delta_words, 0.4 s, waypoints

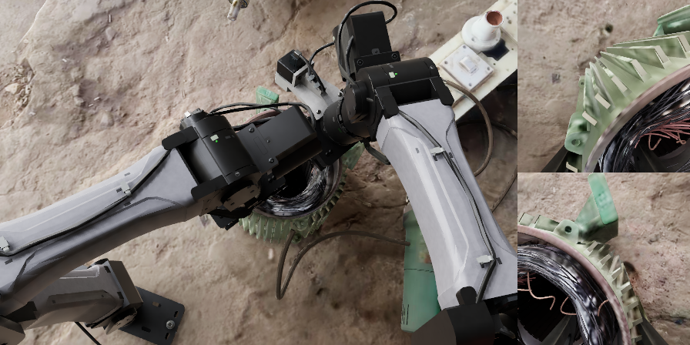R 80 669 266, -30 94 16, 73 12 67, 53. L -19 673 186, 6 98 18, 81 -15 57, 53. Camera 815, 0 95 30, 100 0 0

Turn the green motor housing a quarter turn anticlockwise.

R right 1 near 1 cw 1 open 22 L right 1 up 1 away 1 cw 2 open 23
